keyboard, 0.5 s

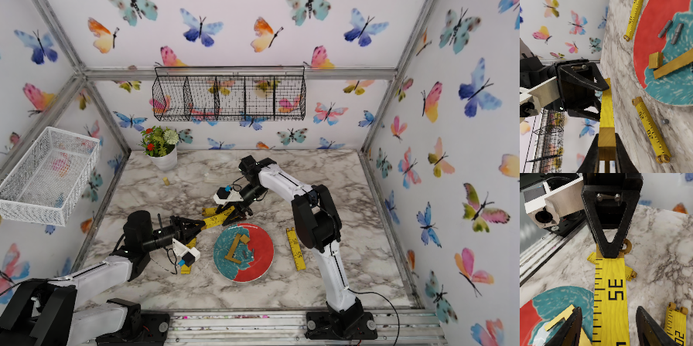R -124 741 416, -75 47 -46, -50 5 86, 51. L -187 732 383, 85 25 47, -18 97 -18, 14. Camera 884, 0 77 63, 100 0 0

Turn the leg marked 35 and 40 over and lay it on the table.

R> r3 x22 L> x7
